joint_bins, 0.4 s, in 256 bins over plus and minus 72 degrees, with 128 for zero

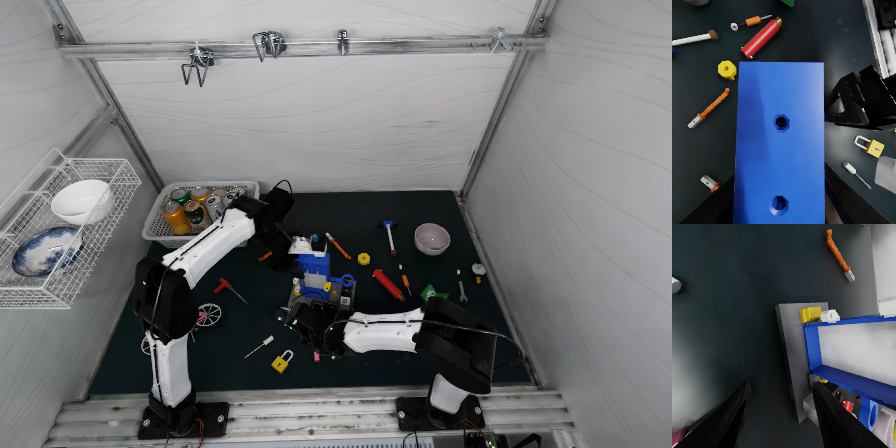R joints 64 94 48 -12 27 -20, 229 -2 53, 61 23 -76, 78 -30 54, 63. L joints -31 115 106 -70 27 67, 329 25 157, -9 -48 -87, -98 18 0, 51. Camera -138 -58 879, 65 -1 -76, -2 -100 -1

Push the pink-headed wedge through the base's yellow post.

128 128 128 128 128 128 183 131 128 138 121 128 131 150
